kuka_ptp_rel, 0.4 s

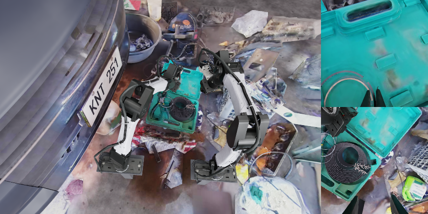R joints 7 95 90 -66 -8 -21, 365 -159 519, 31 19 -93, 50 -87 -1, 39. L joints -26 125 86 -13 -2 6, 497 -4 361, 57 -23 -79, -49 -86 -10, 6. Camera -186 33 1276, 49 3 -87, 8 -100 1

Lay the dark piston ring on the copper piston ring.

R: GRIP(39.7)
L: PTP_REL {A1 0.01, A2 -0.08, A3 -0.11, A4 0.02, A5 0.01, A6 0.01}
L: GRIP(0.0)
